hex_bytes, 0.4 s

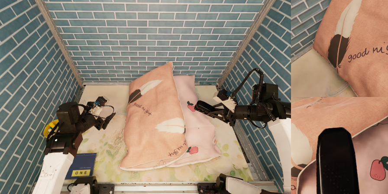R 303 491 333, -62 62 48, 54 -10 83, 33. L -175 513 354, 47 39 79, 76 28 -59, 78. Camera 801, 1 77 64, 100 -1 0

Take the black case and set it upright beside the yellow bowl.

92B6EB9A18EA8526E1FFF8BD88480B69D8518C52F7
